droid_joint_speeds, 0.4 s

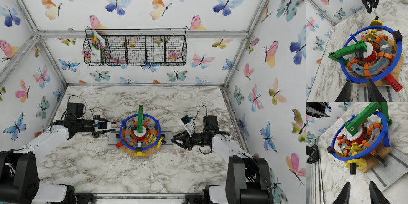R joints -2 79 38 -26 -59 -31, 258 -168 128, 23 86 -46, 75 -46 -48, 33. L joints -6 82 48 -19 57 80, 300 135 173, 25 -86 -44, -87 0 -49, 28. Camera -122 -60 883, 63 0 -78, 0 -100 0

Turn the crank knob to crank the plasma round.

[-0.26, 0.02, 0.40, -0.88, -0.05, -0.57, 0.64, 0.00, 0.00, 0.00, 0.00, 0.00, 0.00, 0.70]
